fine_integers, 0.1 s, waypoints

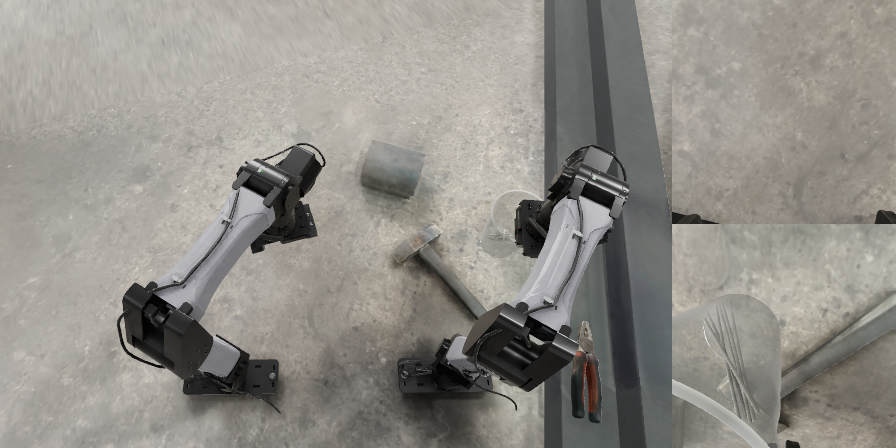R 213 -357 241, 15 -5 -99, -98 9 -15, 5. L 243 114 208, 15 6 -99, 30 -96 -1, 80. Camera -123 17 952, 47 -1 -88, -1 -100 1
21323,-35688,24053,-20536,22674,-2106,532,24304,11446,20779,-30606,-4606,-2435,8001

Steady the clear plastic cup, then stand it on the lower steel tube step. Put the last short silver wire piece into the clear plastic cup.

20892,-38225,23966,-19805,23348,-2193,420,24352,11435,20826,-30646,-4768,-2468,7986
